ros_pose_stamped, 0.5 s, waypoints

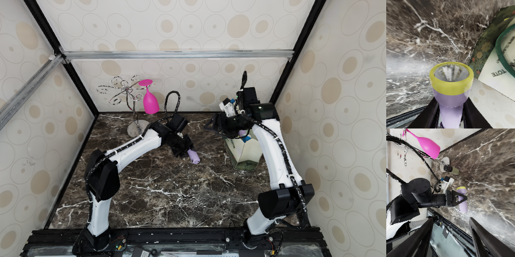R 335 -147 324, 29 67 -68, 11 -73 -67, 65. L 342 -66 147, 9 -55 -83, 39 -75 54, 36. Camera -120 -59 878, 64 -2 -77, -1 -100 1
right_pose: {position: {x: 0.3350, y: -0.1472, z: 0.3236}, orientation: {x: -0.918, y: 0.004, z: -0.156, w: 0.365}}
right_gripper: {position: 0.0655}
left_pose: {position: {x: 0.3415, y: -0.0657, z: 0.1474}, orientation: {x: 0.935, y: 0.203, z: -0.016, w: 0.291}}
left_gripper: {position: 0.0356}

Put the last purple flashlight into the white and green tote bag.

right_pose: {position: {x: 0.3349, y: -0.1472, z: 0.3237}, orientation: {x: -0.918, y: 0.004, z: -0.156, w: 0.366}}
right_gripper: {position: 0.0651}
left_pose: {position: {x: 0.3702, y: -0.0858, z: 0.2198}, orientation: {x: 0.870, y: 0.062, z: 0.002, w: 0.489}}
left_gripper: {position: 0.0195}
